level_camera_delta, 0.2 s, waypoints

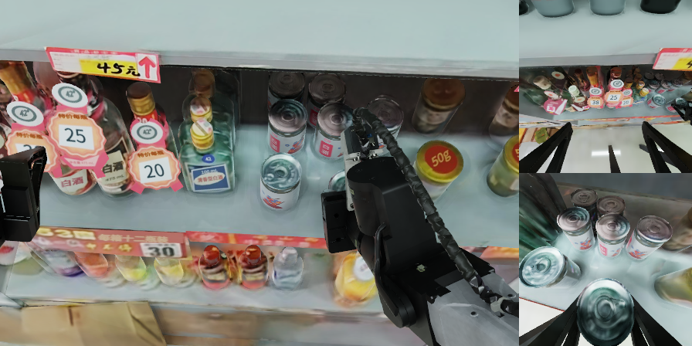R 115 653 315, -13 66 74, 98 0 18, 52. L -235 412 235, 6 54 84, 100 1 -8, 93. Camera 718, 0 88 47, 100 0 0

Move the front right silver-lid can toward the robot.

R504496494505507503459
